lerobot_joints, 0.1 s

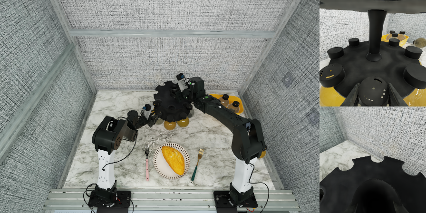R joints 24 113 94 -4 -15 -5, 519 -18 252, 70 61 -39, 65 -76 -1, 38. L joints -14 121 49 65 38 1, 451 78 116, 60 -80 -9, -80 -60 5, 41. Camera -126 66 888, 63 0 -77, 0 -100 0
{"right_j1.pos": 24.4, "right_j2.pos": 112.8, "right_j3.pos": 94.0, "right_j4.pos": -4.3, "right_j5.pos": -15.2, "right_j6.pos": -5.4, "right_grip.pos": 40, "left_j1.pos": -14.2, "left_j2.pos": 120.8, "left_j3.pos": 49.2, "left_j4.pos": 65.4, "left_j5.pos": 38.2, "left_j6.pos": 1.0, "left_grip.pos": 44}

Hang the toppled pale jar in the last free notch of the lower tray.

{"right_j1.pos": 24.5, "right_j2.pos": 112.3, "right_j3.pos": 93.2, "right_j4.pos": -4.7, "right_j5.pos": -15.6, "right_j6.pos": -5.7, "right_grip.pos": 73, "left_j1.pos": -13.9, "left_j2.pos": 120.6, "left_j3.pos": 49.1, "left_j4.pos": 65.4, "left_j5.pos": 39.1, "left_j6.pos": 0.5, "left_grip.pos": 72}
